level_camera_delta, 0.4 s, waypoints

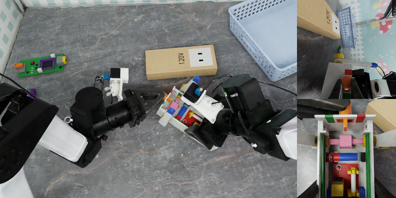R 63 657 286, -59 71 38, 55 1 84, 72. L -32 618 335, 86 18 48, 24 -97 -8, 15. Camera 713, -8 88 47, 100 9 0

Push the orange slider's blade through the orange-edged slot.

R500500500500500500490 L500501502505500501485
